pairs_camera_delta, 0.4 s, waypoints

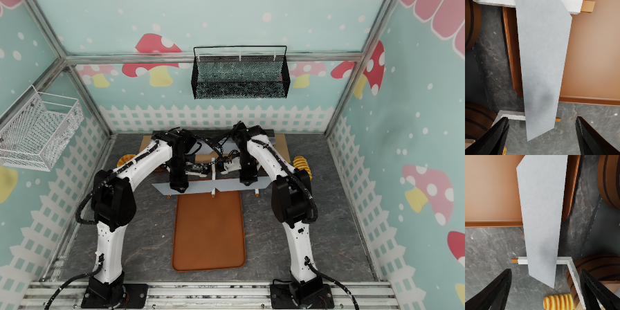R 55 79 946, -1 57 82, -9 -82 57, 77. L -204 106 942, -4 59 80, 10 80 -59, 78. Camera 894, 0 -63 -78

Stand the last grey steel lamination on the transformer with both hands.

R: position x=+0 y=+26 z=+38 rotation rx=-4.6 ry=+0.8 rz=-0.7 grip=+1 | L: position x=-4 y=+17 z=+25 rotation rx=-3.0 ry=+1.4 rz=-0.9 grip=+1
